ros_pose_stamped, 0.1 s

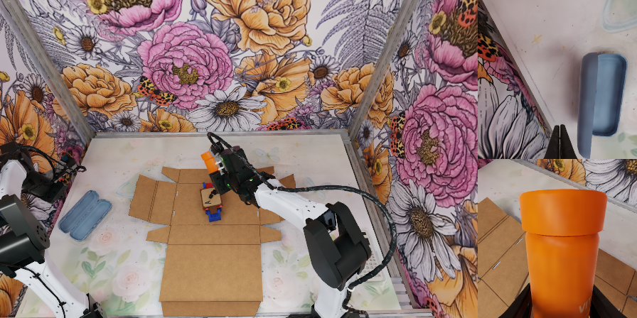R 417 -12 166, 64 44 -63, 56 -83 -1, 53. L 375 507 120, 26 -1 -97, -43 -90 -10, 0. Camera -119 -69 897, 63 -1 -77, -2 -100 0
right_pose: {position: {x: 0.4174, y: -0.0123, z: 0.1656}, orientation: {x: -0.864, y: -0.262, z: -0.409, w: 0.131}}
right_gripper: {position: 0.0528}
left_pose: {position: {x: 0.3751, y: 0.5070, z: 0.1201}, orientation: {x: -0.965, y: 0.226, z: -0.128, w: 0.024}}
left_gripper: {position: 0.0000}

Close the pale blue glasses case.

right_pose: {position: {x: 0.4219, y: -0.0493, z: 0.1774}, orientation: {x: -0.884, y: -0.228, z: -0.389, w: 0.125}}
right_gripper: {position: 0.0120}
